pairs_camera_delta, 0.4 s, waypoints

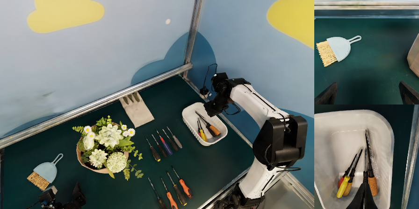R 277 47 768, -7 48 87, 90 -34 26, 4. L -371 354 589, -40 -41 82, 89 -38 24, 92. Camera 762, 1 -58 -82

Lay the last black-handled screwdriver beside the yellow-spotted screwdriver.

R: position x=-5 y=+47 z=+67 rotation rx=-0.1 ry=-0.4 rz=-1.2 grip=+1 | L: position x=+0 y=+0 z=+0
